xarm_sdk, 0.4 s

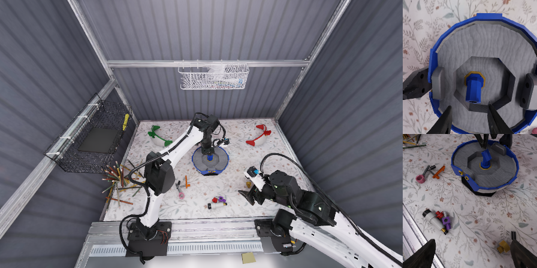R 150 -147 176, 52 56 -65, 72 -69 -2, 89. L 353 5 144, 10 -22 -97, -99 -7 -9, 39. Camera -59 56 792, 64 -1 -77, -2 -100 -1
right.set_servo_cartesian([149.5, -147.3, 176.2, -178.0, -49.5, 44.7])
right.set_gripper_position(843)
left.set_servo_cartesian([353.4, 4.9, 144.3, -174.8, -13.0, -87.1])
left.set_gripper_position(369)

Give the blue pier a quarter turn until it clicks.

right.set_servo_cartesian([154.7, -151.4, 179.0, -180.3, -50.1, 44.3])
right.set_gripper_position(850)
left.set_servo_cartesian([351.7, 5.4, 137.4, -179.9, -9.7, -89.5])
left.set_gripper_position(357)
